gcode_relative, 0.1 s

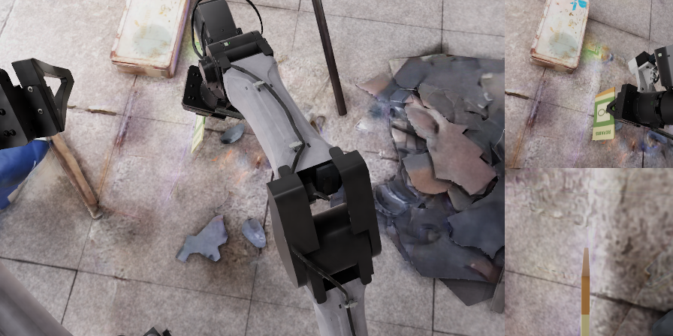R 423 158 84, 16 35 -92, 5 -94 -34, 3. L 260 283 392, 76 -7 -64, 16 -94 30, 84. Camera 51 19 809, 35 5 -94, 15 -99 0

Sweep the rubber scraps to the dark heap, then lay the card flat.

T1 G91 G1 X0.1 Y-6.8 Z-4.7 A-0.9 B0.3 C-0.6 S0.0
T2 G91 G1 X0.0 Y0.0 Z0.0 A0.0 B0.0 C0.0 S84.0
